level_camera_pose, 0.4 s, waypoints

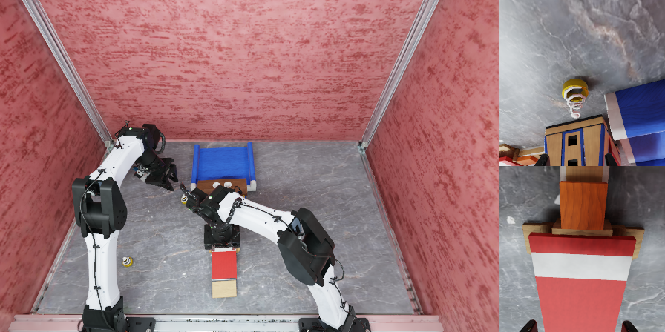R -78 815 344, -2 100 -7, 100 2 9, 55. L -271 795 569, 35 94 -3, 25 -6 97, 37. Camera 893, 0 77 64, 100 0 0
R480704336498600493600502509055 L432699392535594497525494597037

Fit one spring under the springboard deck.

R480705338500600500600500507056 L433699392543590493518499598036
